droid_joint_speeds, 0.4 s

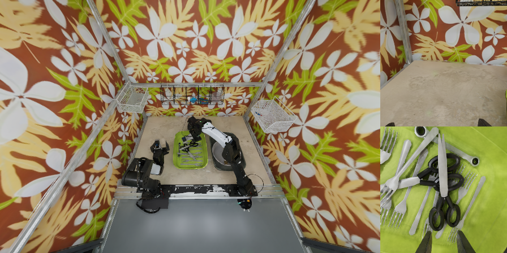R joints 41 132 129 -75 -11 -75, 353 44 124, 3 27 -96, 89 43 15, 28. L joints -7 85 7 68 -18 -3, 339 313 111, 97 19 -18, 19 -98 -1, 93. Camera -119 64 893, 63 0 -78, -1 -100 0

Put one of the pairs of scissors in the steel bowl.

[0.02, 0.10, -0.18, 0.27, -0.02, -0.11, 0.57, 0.00, 0.00, 0.00, 0.00, 0.00, 0.00, 0.00]
